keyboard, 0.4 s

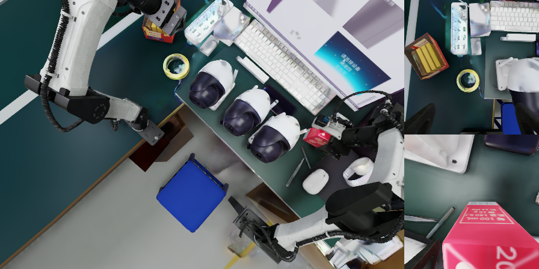R 437 732 96, -27 96 7, 52 9 85, 83. L -88 492 400, 32 89 33, 73 -1 -68, 94. Camera 803, 0 99 15, 100 0 0

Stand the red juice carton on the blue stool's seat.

R> d1 s1
